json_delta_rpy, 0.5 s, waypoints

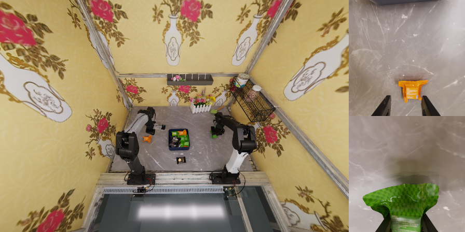R 348 -308 35, 3 1 -100, -8 -100 -1, 31. L 329 242 123, 3 -7 -100, -100 5 -3, 40. Camera -130 55 882, 64 1 -77, 0 -100 -1

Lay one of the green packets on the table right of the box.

{"right": {"position": {"x": 0.0, "y": -6.2, "z": -16.5}, "rotation": {"roll": -1.0, "pitch": -0.4, "yaw": 0.9}, "grip": 0.52}, "left": {"position": {"x": 14.5, "y": -89.3, "z": 2.8}, "rotation": {"roll": -4.7, "pitch": -3.1, "yaw": 3.8}, "grip": 0.42}}
